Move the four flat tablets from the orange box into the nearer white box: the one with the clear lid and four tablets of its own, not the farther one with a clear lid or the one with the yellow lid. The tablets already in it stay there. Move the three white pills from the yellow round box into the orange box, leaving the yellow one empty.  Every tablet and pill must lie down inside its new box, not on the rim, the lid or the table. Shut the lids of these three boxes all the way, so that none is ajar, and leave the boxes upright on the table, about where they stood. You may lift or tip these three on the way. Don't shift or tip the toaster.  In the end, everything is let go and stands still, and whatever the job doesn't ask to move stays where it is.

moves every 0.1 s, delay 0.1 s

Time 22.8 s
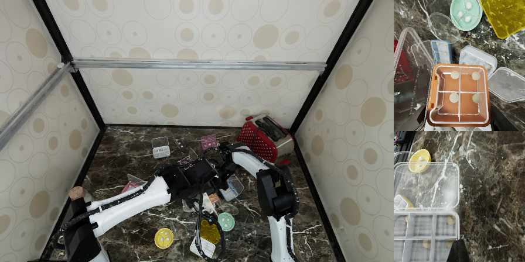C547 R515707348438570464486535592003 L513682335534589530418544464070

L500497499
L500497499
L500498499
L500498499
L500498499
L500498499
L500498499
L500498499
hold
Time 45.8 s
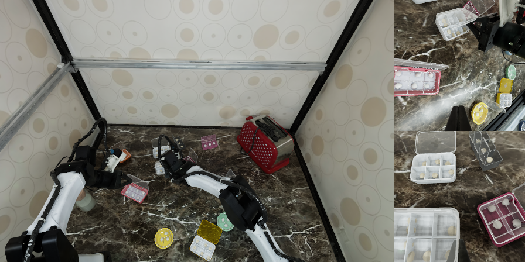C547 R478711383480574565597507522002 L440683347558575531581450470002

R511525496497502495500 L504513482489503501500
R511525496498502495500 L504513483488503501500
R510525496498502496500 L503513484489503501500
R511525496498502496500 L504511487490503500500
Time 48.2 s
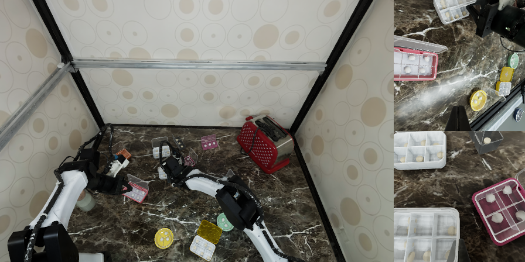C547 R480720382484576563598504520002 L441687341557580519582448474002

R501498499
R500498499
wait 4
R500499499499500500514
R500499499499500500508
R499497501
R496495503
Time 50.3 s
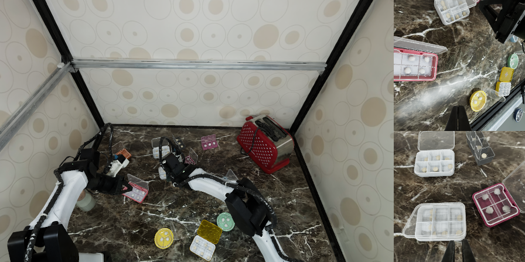C547 R480707377480574565597507522011 L441687341557580519581448474002

R482520505502496494500
R469521513505492494500
R474521510504493494500
R481525506503494494500
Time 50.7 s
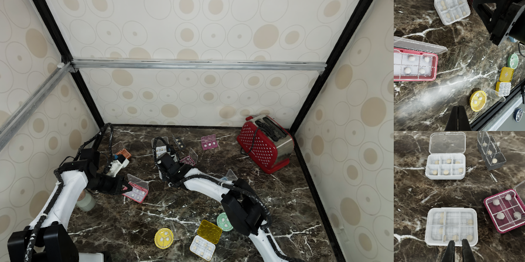C547 R474707378478572566596505526011 L441687341557580519581448474002

R486525506503495495500
R490528506503496496500
R495532503502498496500
R498529500501499496500
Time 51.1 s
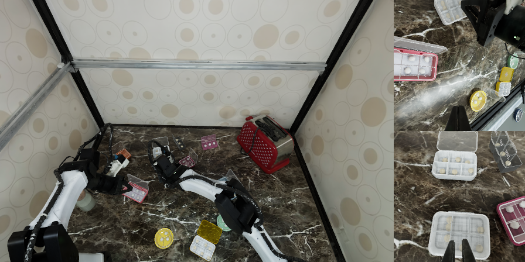C547 R470711380477572566595502531011 L441687341557580519581448474002

R500526499501499497500
R500510499501499498500 L503502495498500502500
R500496500502499499500 L505505491496500503500
R506483500 L512511480491501506500
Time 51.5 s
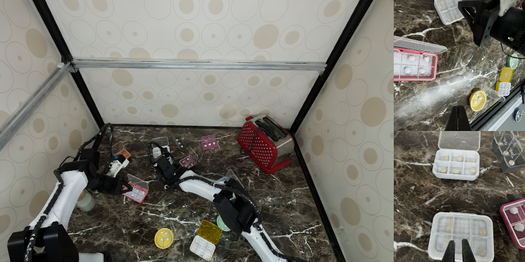C547 R470713380477571566595502531011 L441687341557580519581448474002

R514472500502497499500 L517518472487501509500
R513473500502497499500 L513516476488500509500
R523475499502495499500 L511517477487498510500
R534485501502494499500 L510517478486497510500
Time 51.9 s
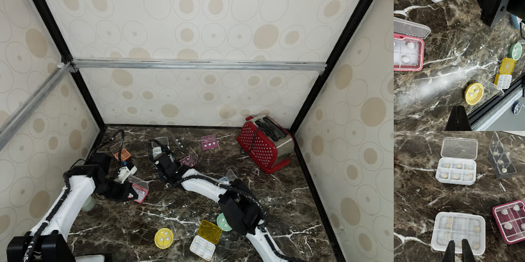C547 R471705379475570567594502534011 L447691334553584510583450476002

R542493501501493498500 L513520474485498511500
R542490503502493500500 L513521473484497511500
R537484504504491502500 L512522474483497511500
R535483502505490503500 L512522474483496512500
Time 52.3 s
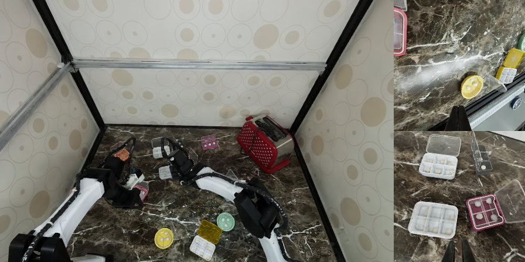C547 R486702378474571565593499537011 L453696326547588498587454481002

R523487502505492503500 L507517481486496510500
R517497502503493502500 L508520478485497511505
R512506501502493501500 L510522476484497512505
R514512499500493500500 L513523472483498512500
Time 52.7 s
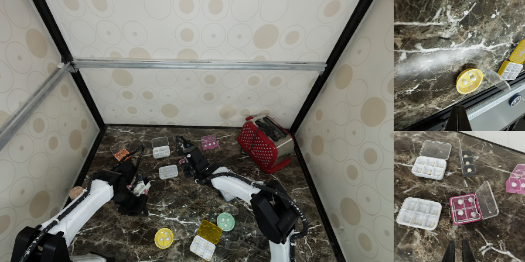C547 R496698379470569566591500542011 L458701320540591487590458488003

R510509500500495500500 L510521475485497512506
R504501502502497501500 L507517481488496511506
R498497502503497502500 L505514485490497510500
R497497501502498502500 L503513487492498509500
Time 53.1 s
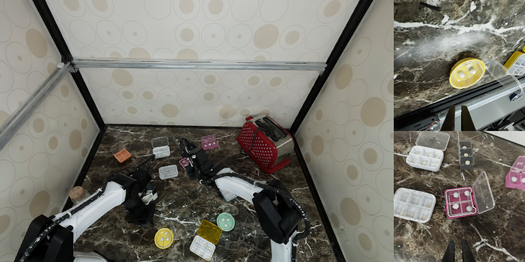C547 R500701378469571564590499545011 L463706311533591474593464493008

R498499500502498501500 L501511489493498508500
L500510490494498507500
L498508494496499506500
L498508494496499506509
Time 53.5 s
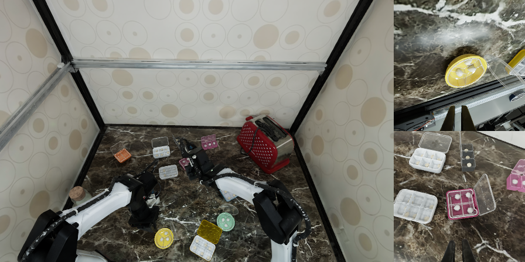C547 R499701378467570564589499546011 L465708308530590469595468496008

L499508493496500506509
L499509491495500506505
L499509491495500506500
L497507493496500506500
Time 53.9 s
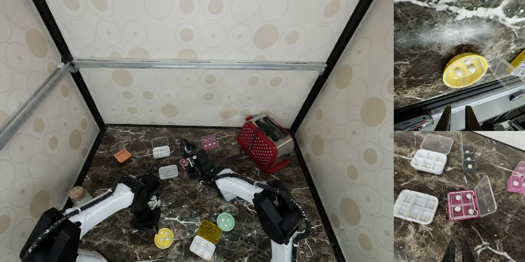C547 R499700378467569564589500547011 L466709307528590467595469497017

L497506495497500505500
L496505496498500504500
L495505497498500504500
L495505497498501504500
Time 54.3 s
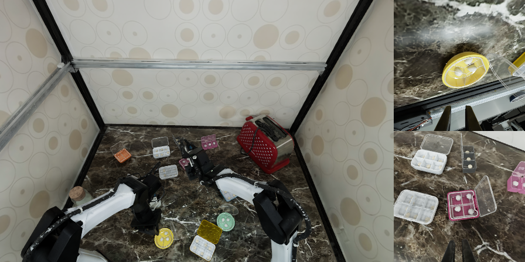C547 R499700378466569564589500547011 L466709306527590466595470498017

L496504497498501504500
L496504497498501504500
L496502498499501503500
L497501498
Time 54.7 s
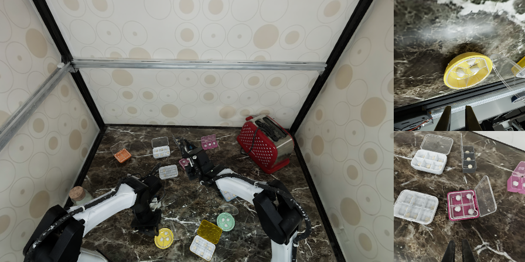C547 R499700378466569564589500547011 L466710306525590465596472498017

L497500499
L498499498
L499499498
hold
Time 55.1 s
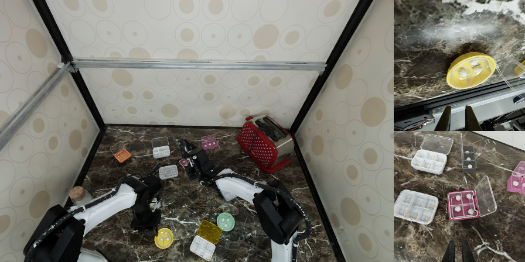C547 R499700378466569564589500547011 L465710306524591465596474498017

hold
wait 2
L501504503500502500500
L501509505500504499500
L501515507500506499500
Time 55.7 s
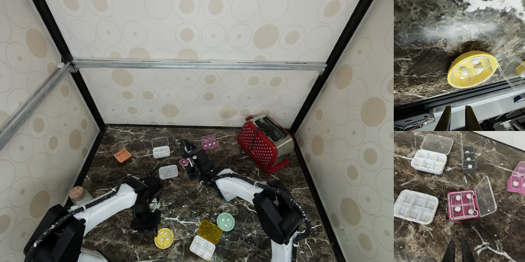C547 R499700378466569564589500547011 L465711305523590463597474498017

L502517508502507498500
L502517509503506498500
L502513508503505498500
L501512507503504498500
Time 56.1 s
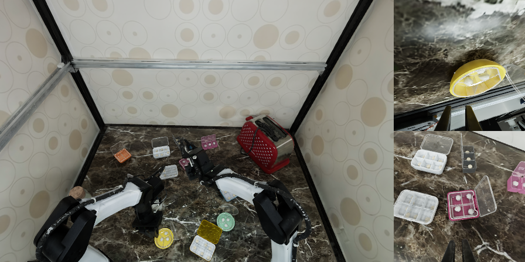C547 R499700378466569564589500547011 L465715306520590461597475493017

L501512505503502498500
L500512504503502498500
L500512503
L500511503
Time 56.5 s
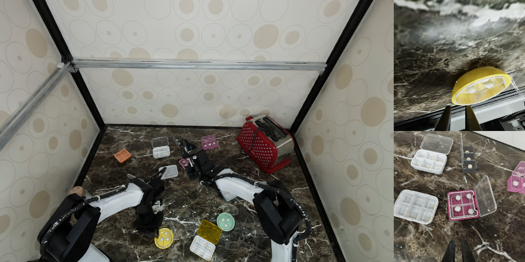C547 R499700378467569564589500547011 L465718306520590461596474491017

L500510503
L500507503
L500505504
L501504504
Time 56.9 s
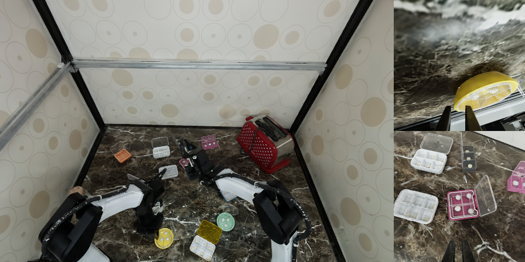C547 R499700378467569564589499547011 L465720306520590461596474490017

L500503503
L500503503
L500503502
L500503502
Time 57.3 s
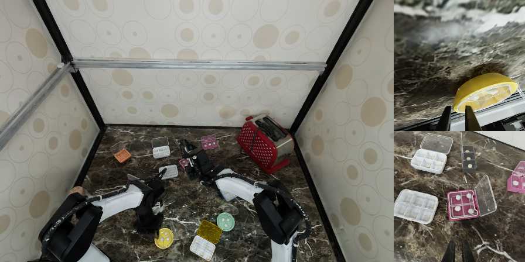C547 R499700378467569564589499547011 L465720306520590462596474490017

L500502502
hold
hold
hold
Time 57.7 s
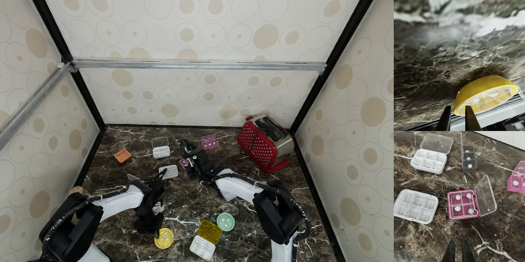C547 R499700378467569564589499547011 L465721306521590462596473489017

hold
L500500500500499500495
L500500500500499500495
L500500500500499500493
L500499500500499500495
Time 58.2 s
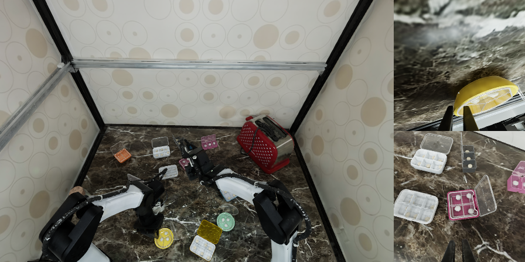C547 R499700378467569564589499547011 L465721306521590462596473489011

L500499500500499500495
L500499500500499500495
hold
hold
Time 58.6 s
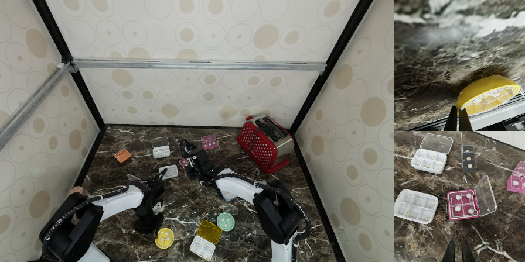C547 R499700378467569564589499547011 L465721306521590462596473489003

hold
L500494501501500500506
L500488502502500499500
L499479511504499499500
L498470519505498499500
L498471533507497500500
L498475539507498502500
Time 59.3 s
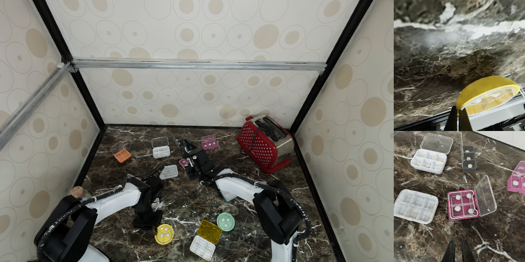C547 R499700378467569564589499547011 L465716310523591467596473491003

L496482535505499503500
L496487535505499503500
L495489536505499503500
L496488538506499503500
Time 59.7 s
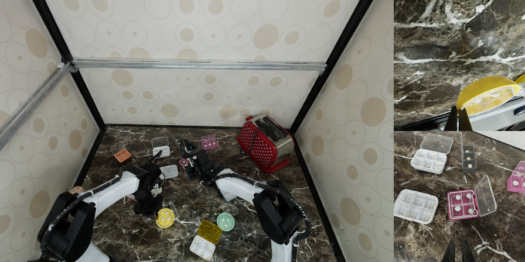C547 R499700378467569564589499547011 L465711323523594475596474494003

L497488542508499503500
L497488543509499503500
L496489543509498503500
L495489545509498503500
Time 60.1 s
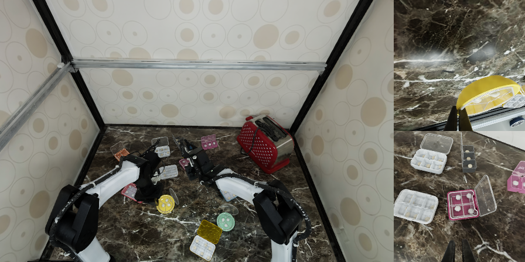C547 R499700378467569564589499547011 L464707336522596484597477496003

L495490546510498503500
L494489548511497503500
L492490548512497504500
L490490550513496504500
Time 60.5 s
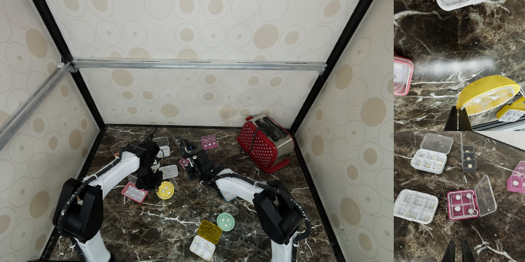C547 R499700378467569564589499547011 L463704349521598494598479499003

L490491546513497503500
L486492547514496503500
L483493548516496503500
L483494546515497503500
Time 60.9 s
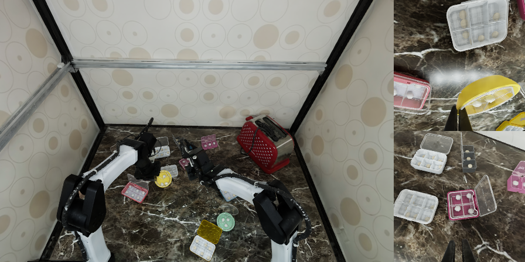C547 R499700378467569564589499547011 L459702361518598504598482502003

L478495545516497504500
L474496544517497504500
L473497542517497505500
L469498541518498505500
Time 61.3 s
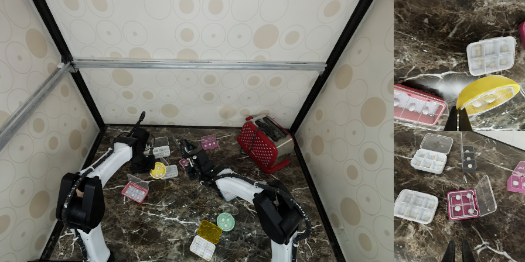C547 R499700378467569564589499547011 L451702371515598516598484507003

L467499539518498505500
L467499536518498505500
L465497537519498506500
L465495538520499506500
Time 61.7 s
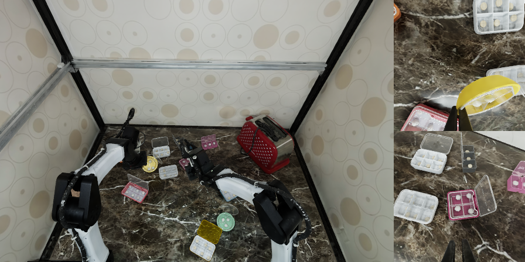C547 R499700378467569564589499547011 L440704379510595528598486511003

L466493537519499506500
L464492538520499506500
L463493539520499506500
L462495539520499506500
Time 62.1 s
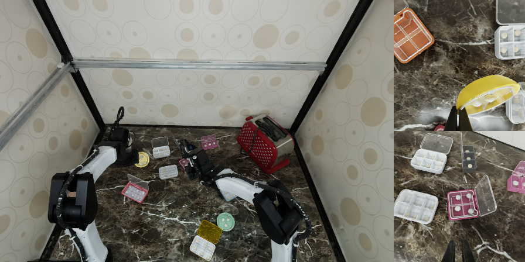C547 R499700378467569564589499547011 L429705386505591540598488514003

L462495540520499507500
L465497538519499507500
L471497535518500506500
L478495530515500506500
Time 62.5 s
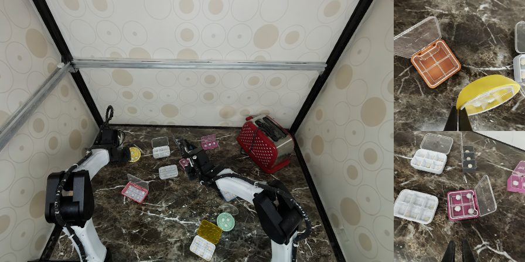C547 R499700378467569564589499547010 L417706393500585552598489517003

L482494527514501505500
L485494525513501505500
L485496522512501505500
L487497520510501504500
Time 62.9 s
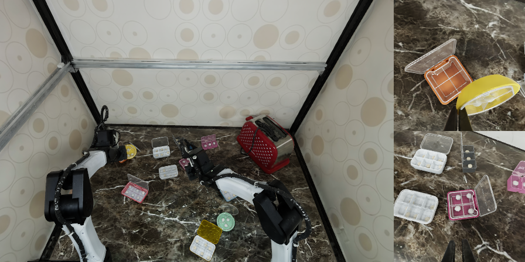C547 R499700378467569564589499547011 L411707398497581559598490518003

L489497519510501504500
L491495518509501504500
L492497516509501503500
L492498514508501503500
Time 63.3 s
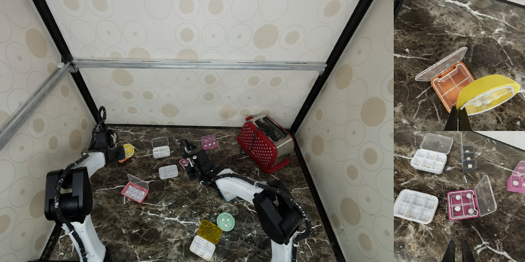C547 R499700378467569564589499547010 L408708399495578562598491519003

L492500513508501503500
L495498513507502503500
L497496513507502503500
L498494513507502503500
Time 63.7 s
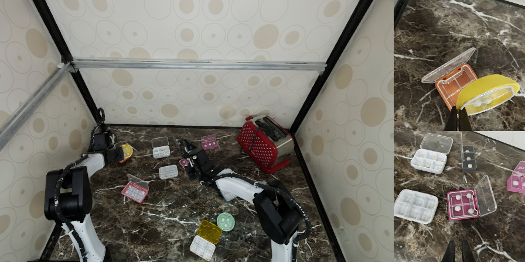C547 R499700378467569564589499547010 L406710400494577563598491520003

L499494513506502503500
L499494512506502503500
L499493512506502503500
L499494511505502502500
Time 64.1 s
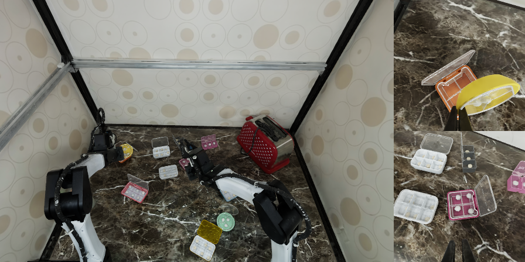C547 R499700378467569564589499547010 L406709400494576565598492519003

L500495508504501502500
L500496506
L500496504
L500497502
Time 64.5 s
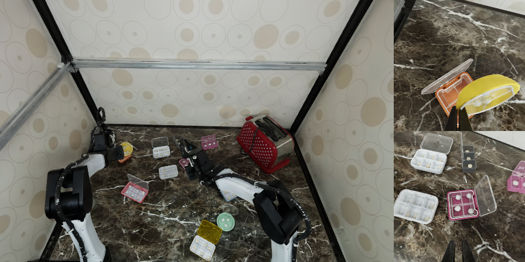C547 R499700378467569564589499547010 L406709402493574567598493518003

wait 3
L498497503501500501500
L497496505502501503500
L494495508504502507500
L492495511506503510500
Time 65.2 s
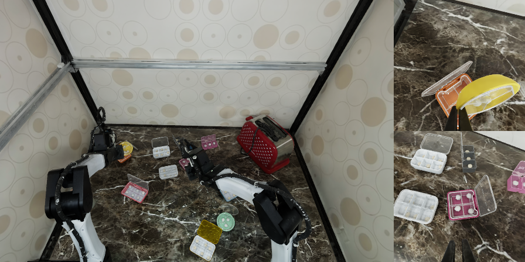C547 R499700378467569564589499547010 L406708403493573568598494517003

L491495511508503513500
L491497509509503514500
L492498505510502514500
L494499502510502514500
